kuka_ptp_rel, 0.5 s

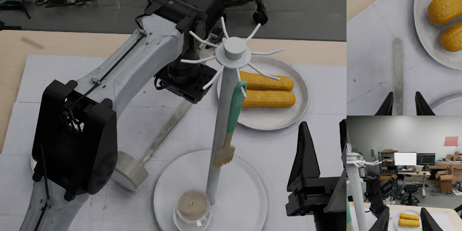R joints 31 12 27 -3 24 -5, 214 -183 348, 98 11 19, 11 -99 0, 46. L joints -29 144 137 -72 1 3, 462 -26 63, 14 -10 -98, -53 -85 1, 33. Camera -74 -21 818, 54 3 -84, 5 -100 0

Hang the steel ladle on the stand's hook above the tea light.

R: GRIP(45.8)
L: PTP_REL {A1 0.01, A2 3.91, A3 6.43, A4 -3.64, A5 -0.35, A6 -0.03}
L: GRIP(33.5)
